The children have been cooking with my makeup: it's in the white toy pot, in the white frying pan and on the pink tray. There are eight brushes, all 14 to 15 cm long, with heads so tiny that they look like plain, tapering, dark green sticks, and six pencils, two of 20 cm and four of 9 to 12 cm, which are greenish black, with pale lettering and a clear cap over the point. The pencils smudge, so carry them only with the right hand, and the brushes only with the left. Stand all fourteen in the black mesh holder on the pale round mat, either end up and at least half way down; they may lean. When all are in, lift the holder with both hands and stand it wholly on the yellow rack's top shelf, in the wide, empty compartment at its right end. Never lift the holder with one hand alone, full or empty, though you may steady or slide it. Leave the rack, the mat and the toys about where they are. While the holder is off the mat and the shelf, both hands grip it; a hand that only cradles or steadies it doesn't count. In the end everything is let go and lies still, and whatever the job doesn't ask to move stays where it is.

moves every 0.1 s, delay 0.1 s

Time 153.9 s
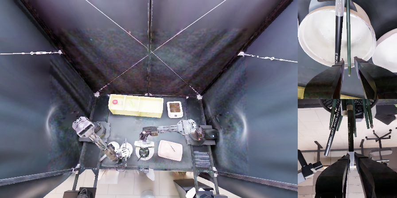C564 R498765249500574433600499499004 L452792263508596528404514478013

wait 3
L501502500
L501505499
L501508499
L501509499501501500500
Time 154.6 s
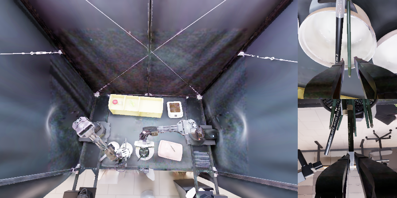C564 R498765249500574433600499499004 L452793262508596528404515478013

L501510500
L501510500
L500507500
L499504500
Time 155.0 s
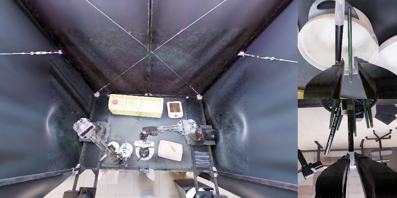C564 R498765249500574433600499499004 L453795262508595529403515479013

L499502501
L499502501
L499502501
L499502501
hold
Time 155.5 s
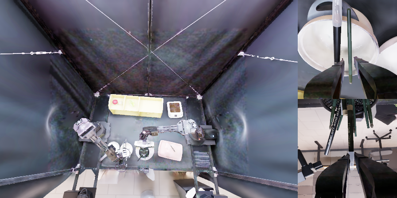C564 R498765250500574433600499499004 L453796262508595529403515479013

hold
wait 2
R500489500 L500500500500500500487
R500479500499500500496 L500500500500500500487
R500469503496500501496
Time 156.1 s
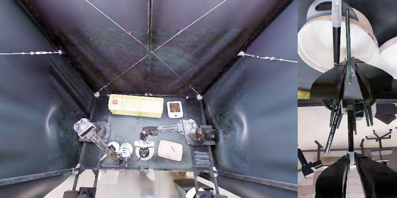C564 R498762249500574432600499499004 L453796262508595529403515479005

R500466506494500500496
R499491508493500500496 L500495500
R498518509492500500496 L500489499
R499524506494500499496 L500489499
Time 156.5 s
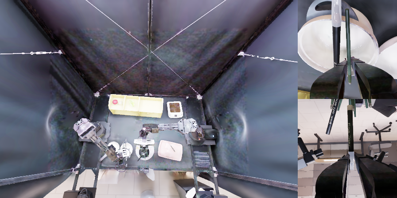C564 R498755252499569427600500499004 L452796262508595529403514479005

R501535505497501498496 L503477496497501499496
R502543504 L506466494496502499496
R502544503500500497496 L506465494495502499496
R502546507500500496496 L508473495495501499496
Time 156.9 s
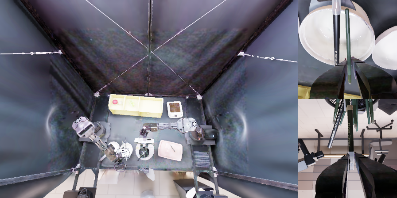C564 R498764254498566425600502499004 L452789262507596529403513480005

R502548509500500497496 L509479496494501500496
R502540507500500497496 L509484497495501499496
R502535507500501497496 L509484497494501499496
R503533505500500497496 L510483496493501499496
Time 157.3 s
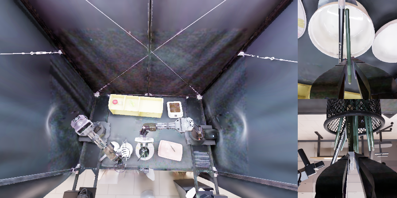C564 R497775256498566425600502499004 L453784262507597524403512481005

R504531504500500497496 L511481497493501499496
R504526503500500497496 L511480497493501499496
R504519501499500497496 L511481496492502500496
R504515500499500497496 L512482496492502500496
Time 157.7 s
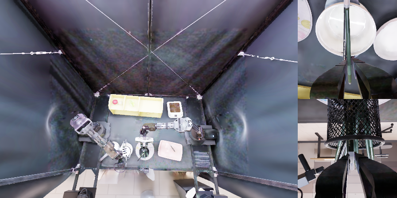C564 R497781258498566425600502499004 L456779261506598517402509482005

R504512499500500497514 L513483497492501499496
R504511499500500497511 L512484497492501499496
R505511499500500497507 L512484496492502499496
R505511499500500497500 L512484496491502499496
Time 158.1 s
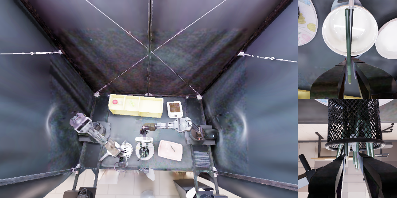C564 R497782258498566425600502498014 L458776261505599511402507484005

R503503503 L512484496491502499496
R502494508 L512484497492501499496
R508481512504498500500 L513484496492501499496
R513470515507497502500 L513483496491501499496
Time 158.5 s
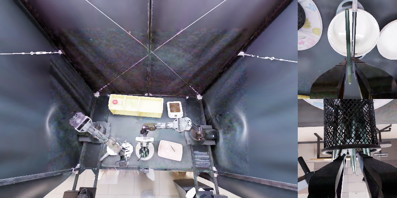C564 R499783259500566425600499499014 L460773260504600503401505485005

R523467510513495505508 L512483496491502499496
R532473504518493507508 L512483497492502499496
R539487500521492507500 L512484497492502499496
R541498495521491507500 L512484497492502499496
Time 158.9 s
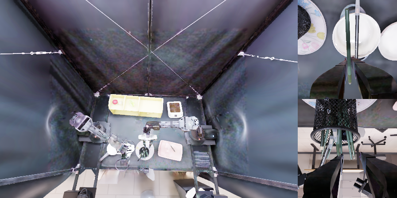C564 R507775264501577437600503505022 L463770260503600495401503487005

R542507495521491507500 L518478496486503499496
R541512497522491506500 L525472494481504500496
R527509498514494504500 L520477496485502500496
R526509498514494504500 L521480496485503501496
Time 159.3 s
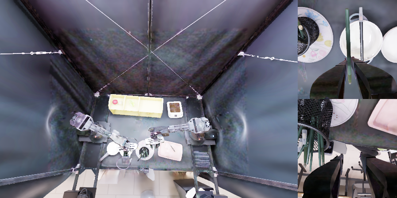C564 R520777262500590457598508516022 L468765259502598481400500491005

R531512501517493505500 L523481493482505501496
R524509499513494504500 L519484495486503500496
R526509497514493505500 L520485497485503500496
R531513501518493505500 L523484494482505500496
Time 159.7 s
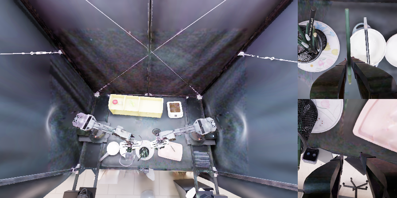C564 R530780262498596474597509524022 L474760258498593463400496497004

R524510498514494504500 L519486495486503500496
R525512497514493504500 L520489497485503501496
R530517501516493505500 L522491494482505500496
R524514500513493504500 L519492496485504500496
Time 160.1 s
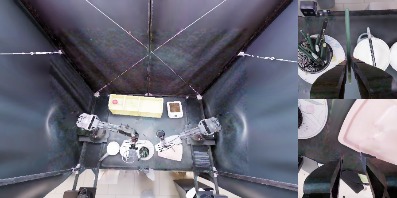C564 R539784262495599489595509531022 L479759256493586450400494503004

R526516499514492504500 L521493497485503500496
R529520502517493505500 L523493495482504500496
R524516500514493504500 L519493496485503499496
R525516499515491505500 L521492498484503499496
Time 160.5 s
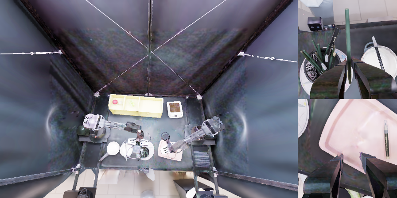C564 R550790261489599507591507540022 L486760255488575435401492509004

R528518503517492505500 L522491496483505499496
R524516501515492504500 L519492497485504500496
R521514500513492503500 L518494498486503499496
R519513502512494503500 L517495497487503498496
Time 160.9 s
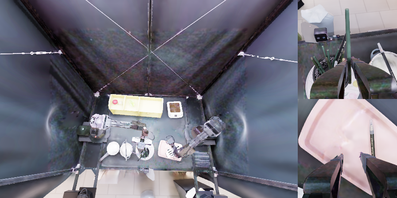C564 R557794261484597519589506546022 L491760254483565425401492515004

R519514502512494503500 L516496497488503499496
R517513501511494502500 L514495499490502498496
R513510503509496501500 L511494499491502498496
R510509503508496501500 L509495500493501497496
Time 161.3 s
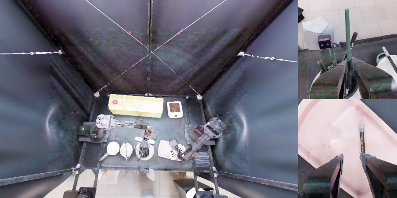C564 R563797261479593529586503551022 L495763253479555419402492519004

R508508503507497501500 L508496500494501497496
R508508503507497501500 L508496500494501497496
R508508503507497501500 L508497500494500497496
R508507503507497500500 L508497501495500497496
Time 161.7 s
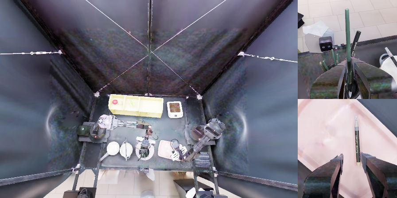C564 R565799261477592533585502552022 L496765253478551417403492521004

R507507503506497500500 L508496501495500497496
R505505503505498500500 L507494501496500497496
R503504503503498500500 L505491501497500497496
R502503503503498500500 L505489501497500497496
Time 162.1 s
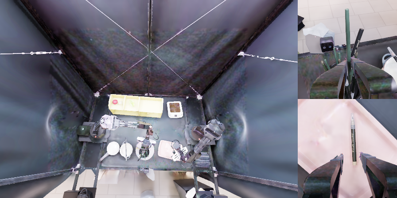C564 R567800261477590536585501553022 L497767253477549416403492521004

R501503502503498500500 L505489501498500496496
R501503502503498500500 L505489501498500496496
R501503502 L504489501498500496496
R501502502 L503492501498500497496
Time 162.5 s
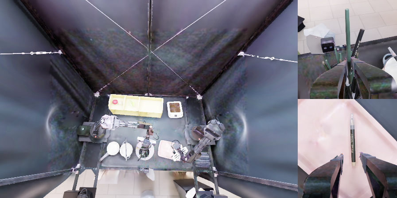C564 R567800261476590537584500554022 L498766253478549416403493522005

L502493501
L501494501
L500496500
L500496500
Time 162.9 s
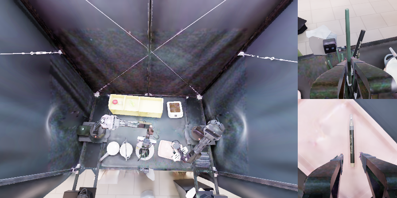C564 R567801261476589538584499555022 L498765253479548415403495522005

L500498500
hold
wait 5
R500503500
R499506500
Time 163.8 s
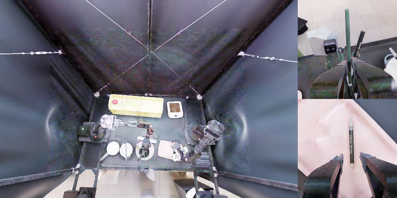C564 R568801261476589538584499555022 L498764253479548415402496522005

R500506500
R500507500
R500508500
R500507500
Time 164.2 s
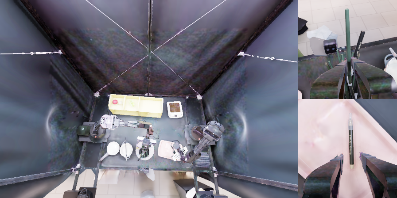C564 R568803262476589538584499555022 L498764253479548415402496522005

R499506499
R500507500
R499507500
R500507500
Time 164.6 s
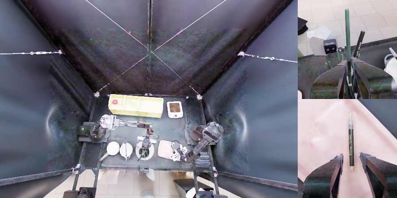C564 R568805262476589538584499555022 L498764253479548415402496522005

R500508500
R500507500
R500506500
R500505500
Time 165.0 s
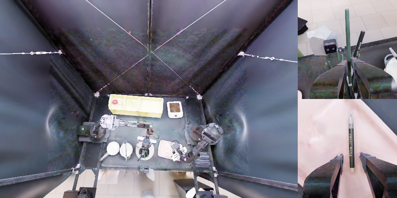C564 R568808262476589538584499555022 L498764253479548415402496522005

R499504500
R499504500
R500500500
hold
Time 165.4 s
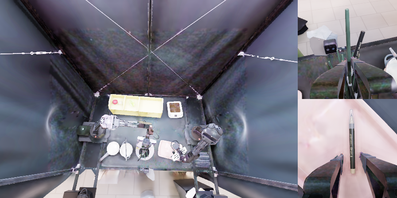C564 R568808262475589538583499555022 L498764253479548415402496522005

hold
hold
R500501500500500500478 L500490500
R500501500500500500478 L500480500
R500501500500500500490 L501484499
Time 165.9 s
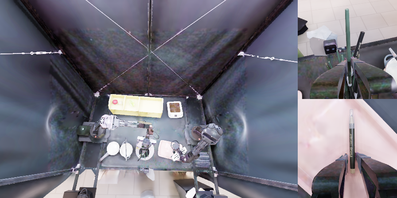C564 R567808261475589538583500555007 L498763253479548415403496522004

L502494497
R501495500 L502515500
R501490499 L501530502
R500488498 L500534503
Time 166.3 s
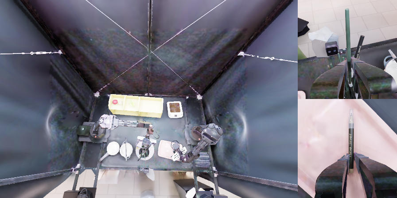C564 R568808262476589539584499555004 L499762253480548415402498522005

R495477496497500500496 L498540506500500503496
R490466493494501500496 L498545509500500503496
R490471494494502501496 L498536508501499503496
R488479496494503500496 L498531506501499504496
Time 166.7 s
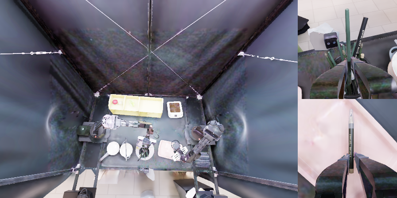C564 R568801261477590537584498555004 L499772255480548415402499522004

R486484496493502500496 L497529504500500503496
R483483496492503500496 L497526503
R481483496492504500496 L497522504
R482483495492503500496 L497516502500500503496
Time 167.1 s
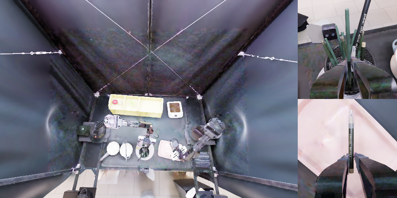C564 R565797261480593531585500553004 L500779257480548415402498521004

R482483495492503500496 L497512501500500503496
R482483496491503500496 L496510500500501503514
R481482496491503500496 L497509500500501503509
R481482496491504500496 L497508500501501502506
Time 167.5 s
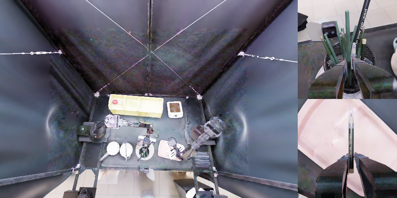C564 R560793261484596524587502550004 L500781257480548415402498521010

R481482496491504500496 L497507500
R482482496492503500496 L499501505
R481482496492503501496 L501495509
R480481496491503501496 L498486517501497502500
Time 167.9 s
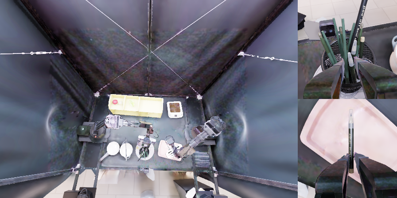C564 R556789260488598517589503546004 L499782258479548415403496522014

R481481497491503501496 L496481523503493502500
R480481497491504501496 L486479525507487502500
R480481496492504500496 L477481524510483502500
R480481497492503500496 L471484522512482502500
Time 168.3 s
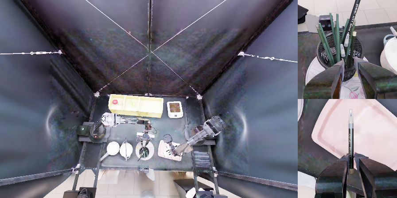C564 R551786259490599508590505542004 L496777265486552416401492512014

R481482497492503500496 L469486521512481503500
R474476497488505499496 L471489521511482503500
R467470496485506498496 L473490520510483503500
R469472498486506499496 L479493516508487503500
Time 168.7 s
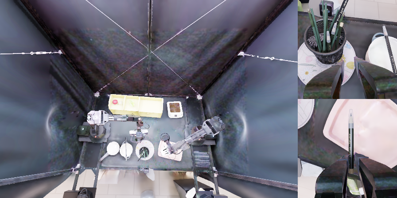C564 R546780258494600498592506538004 L486772273502563422401488488014

R469471497485506499496 L480494515508487503500
R467469495484506498496 L478494516508486503500
R469471497486506499496 L481495515507488503500
R468470498486506499496 L480495516508487503500
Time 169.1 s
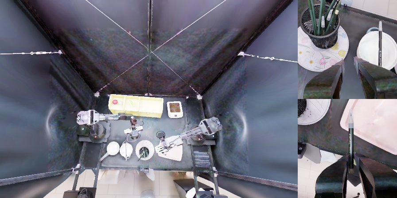C564 R535772258499598480596507529004 L478769279513571430406487469014

R466467497484506499496 L477495517508486503500
R471470497486505499496 L481495516507488502500
R468470499485506499496 L480496517508487503500
R465468497483507499496 L477496518509485504500
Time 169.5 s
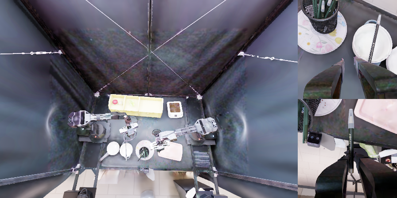C564 R526764257502593464598506521004 L470766284521577440412488454014

R471472498486505499496 L481497515507487503500
R468475500485506499496 L480496517508486503500
R464477497482507499496 L475496520510484504500
R459479497479508498496 L472494523511482505500
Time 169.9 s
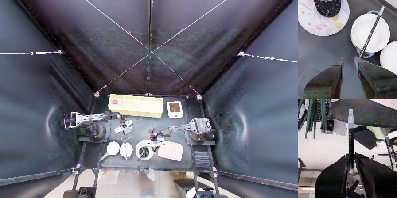C564 R518760256504586449599504514004 L463764289528582450421490440014

R457481499478509498496 L471494524511481505500
R471483500485506500496 L481498517508488504500
R477493500489505500496 L484499515507490503500
R479499499490504501496 L485500514506490504500
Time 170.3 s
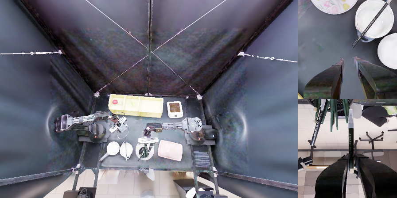C564 R506758255503573432600500504004 L454760295533588467435496424014

R480502498490504501496 L485499513506490503500
R481500501491504502496 L488500512505491503500
R485499502493503502496 L491502509504493503500
R488498502496502503496 L494503507503495503500
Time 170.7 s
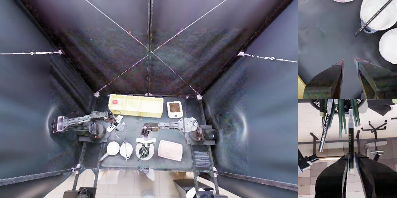C564 R501764254503566425600496501004 L449758299535590476444500417014

R491496501497502504496 L496504505502497503500
R491495501497502504496 L496504504501497503500
R492496501497501503496 L497504504501497503500
R494497502497501502496 L497503505502496503500
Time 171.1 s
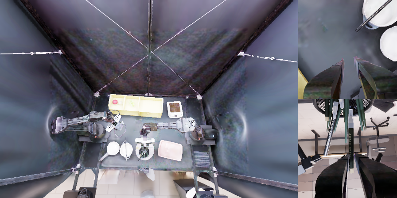C564 R500766254502564423600497500004 L447758300535591478446501416014

R493496503498502503496 L497503505502496503500
R494493503498502503496 L499503503501498502500
R496492502499501503496 L501504501
R497491502499501503496 L501504501
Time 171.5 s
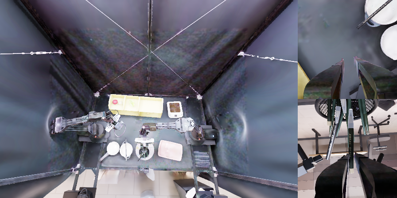C564 R499768254502563423600496499004 L446758301535592481449501414014

R497491502499501503496 L501504501
R497490502499501503496 L502505501
R497490502499501503496 L502504501
R498491502 L501503500
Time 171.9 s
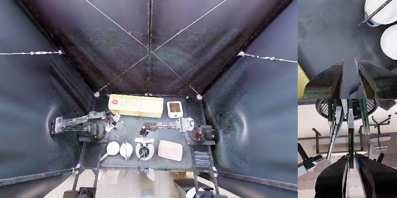C564 R499768254501563422600497499004 L446758301534592481449501414014

R499491501
R499492501
R500495500
R500497500
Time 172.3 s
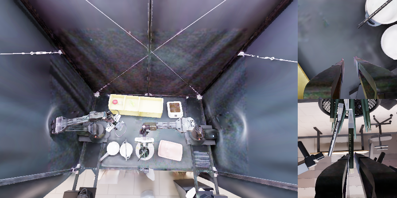C564 R498766255500563422600498498004 L446759302533592481449501414014

hold
hold
hold
hold
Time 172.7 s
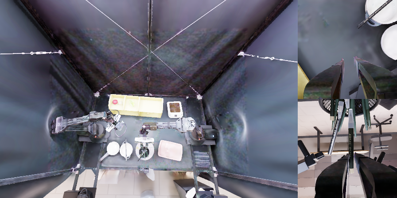C564 R498766255499562422600499498004 L446759302533592481449501414014

R500490500
R500479500
R499479499
R499485499
R499509501
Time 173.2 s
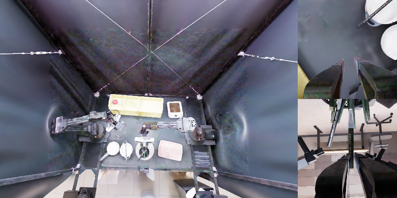C564 R498761254499562422600499498004 L446759302533592481449501414014

R498526503
R499534502
R500542505
R500546507
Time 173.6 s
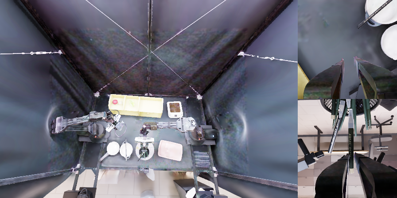C564 R498766255498562422600501499004 L447759302534592481449501414014

R500539507
R500535506
R501533505
R501529503
